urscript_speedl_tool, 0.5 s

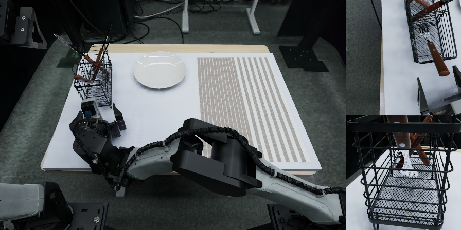R -224 493 356, -29 5 96, 96 1 29, 93. L -307 246 344, 1 88 47, 100 0 -2, 94. Camera 550, 0 82 57, 100 0 0

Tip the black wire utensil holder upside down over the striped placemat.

speedl(in_tool([-0.011, -0.003, 0.066, 0.01, -0.01, -0.02]), a=5) # right
rq_move(1) # right
speedl(in_tool([0.000, 0.000, 0.000, 0.00, 0.00, 0.00]), a=5) # left
rq_move(0) # left
